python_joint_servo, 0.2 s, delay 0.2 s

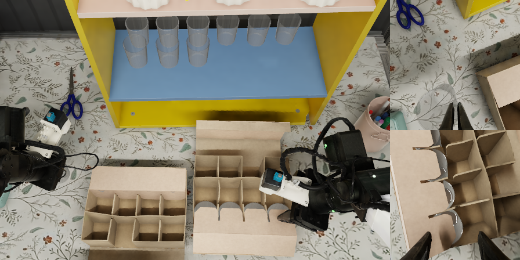R joints 6 71 47 -53 -26 -62, 220 -197 106, 13 47 -87, 96 -28 -1, 57. L joints 1 80 54 -43 10 22, 308 281 111, 37 -18 -91, -40 -92 2, 4. Camera 2 -8 869, 46 0 -89, -1 -100 0
right.servo_j([0.110, 1.233, 0.821, -0.926, -0.459, -1.090])
right.gripper.move(0.057)
left.servo_j([0.012, 1.388, 0.943, -0.748, 0.174, 0.387])
left.gripper.move(0.004)

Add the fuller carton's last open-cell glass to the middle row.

left.servo_j([0.014, 1.423, 0.801, -0.486, 0.198, 0.402])
left.gripper.move(0.000)
